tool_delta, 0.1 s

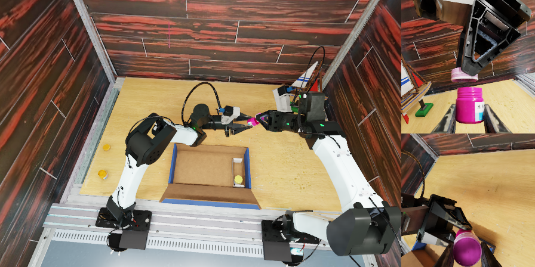R 226 617 475, -56 57 61, 83 43 36, 31. L 190 658 483, 98 -16 -11, -8 21 -97, 31. Camera 883, 1 84 55, 100 -1 0

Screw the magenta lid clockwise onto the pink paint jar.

R495500502500499500489 L500500500500500500488
